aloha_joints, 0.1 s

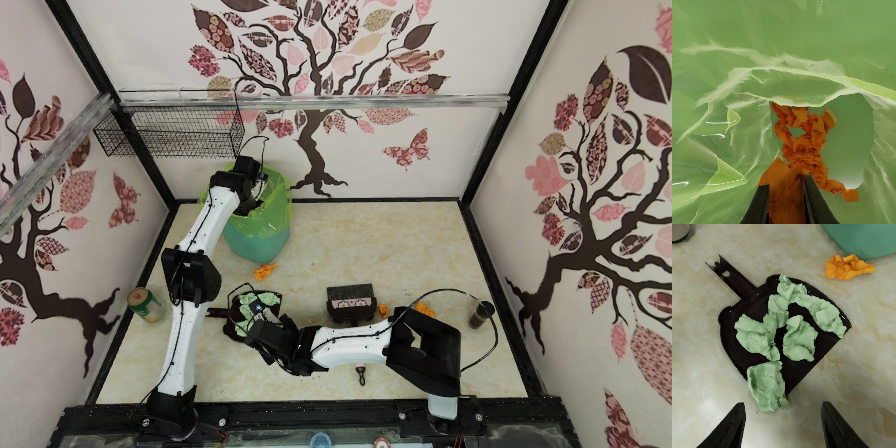R joints 73 105 63 -7 23 24, 193 116 89, 55 46 -70, 65 -76 1, 56. L joints -12 144 150 -72 -11 14, 560 212 150, 43 11 -90, -35 -89 -28, 22. Camera -127 -53 901, 65 -1 -76, -2 -100 0
[-0.216, 2.510, 2.611, -1.250, -0.188, 0.238, 0.24, 1.282, 1.839, 1.096, -0.117, 0.408, 0.420, 0.60]

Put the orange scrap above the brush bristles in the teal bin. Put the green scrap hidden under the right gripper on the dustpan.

[-0.207, 2.627, 2.642, -1.340, -0.178, 0.164, 0.17, 1.297, 1.782, 1.052, -0.115, 0.414, 0.440, 0.61]
